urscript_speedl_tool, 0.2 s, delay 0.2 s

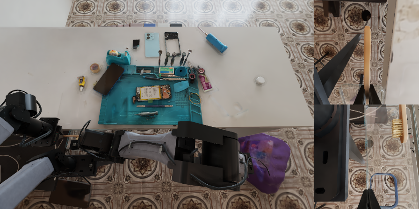R -228 612 30, -56 83 -2, 0 2 100, 2. L -393 594 78, -3 100 -4, 1 4 100, 6. Camera 607, 1 94 34, 100 -1 0

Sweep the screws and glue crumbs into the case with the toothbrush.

speedl(in_tool([-0.002, -0.004, -0.001, 0.00, 0.00, 0.00]), a=5) # right
rq_move(255) # right
speedl(in_tool([0.012, 0.013, -0.050, 0.16, -0.02, -0.02]), a=5) # left
rq_move(255) # left
